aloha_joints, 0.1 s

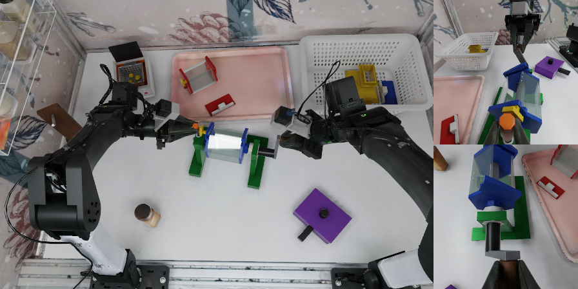R joints 18 92 66 -38 -37 -51, 322 -97 161, 16 68 -72, 98 -22 0, 19. L joints 0 106 69 -38 76 77, 354 135 177, 5 -97 -24, -100 -4 -3, 14. Camera -11 7 905, 40 8 -91, 2 -100 -8
[-0.005, 1.854, 1.211, -0.664, 1.324, 1.341, 0.15, 0.318, 1.601, 1.160, -0.663, -0.637, -0.892, 0.21]

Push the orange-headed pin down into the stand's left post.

[-0.006, 1.909, 1.189, -0.626, 1.315, 1.345, 0.00, 0.322, 1.602, 1.157, -0.651, -0.655, -0.887, 0.10]
